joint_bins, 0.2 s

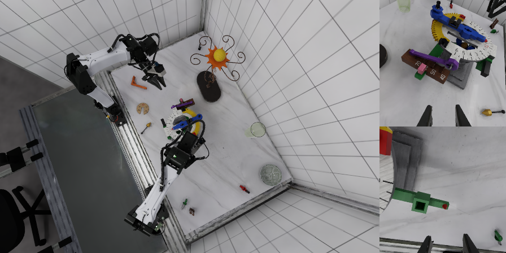R joints 34 97 96 -83 6 21, 278 -144 185, 12 -4 -99, 21 -97 7, 34. L joints 13 93 77 -71 60 70, 323 227 208, 21 -84 -51, -90 -37 24, 25. Camera 297 -149 976, 8 16 -98, 89 -45 0

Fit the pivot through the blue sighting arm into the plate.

118 120 113 126 126 109 86 128 128 128 128 128 128 63
